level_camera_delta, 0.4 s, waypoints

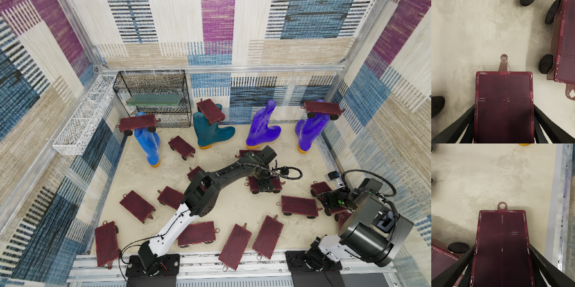R 489 835 372, -15 81 56, 97 0 25, 75. L 240 842 438, 49 87 2, 3 0 -100, 75. Camera 879, -1 78 63, 100 2 0

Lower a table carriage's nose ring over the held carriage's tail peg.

R496440505500491501489 L500500500500500500489
